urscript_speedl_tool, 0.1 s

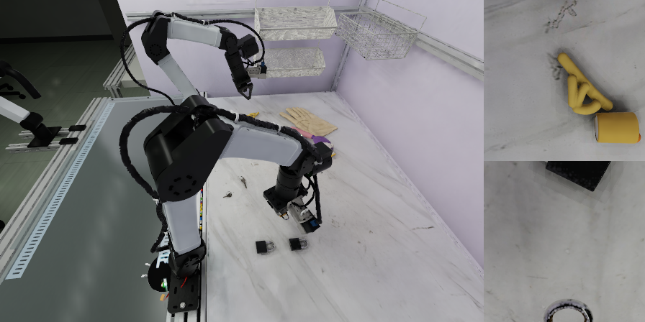R 113 549 321, 0 100 0, -85 0 -52, 24. L 20 493 875, 32 94 8, 24 1 -97, 64. Camera 615, 0 73 68, 100 0 0

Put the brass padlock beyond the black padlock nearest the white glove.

speedl(in_tool([0.147, -0.061, -0.007, -0.01, 0.00, -1.21]), a=5) # right
rq_move(218) # right
speedl(in_tool([0.000, 0.000, 0.000, 0.00, 0.00, 0.00]), a=5) # left
rq_move(83) # left
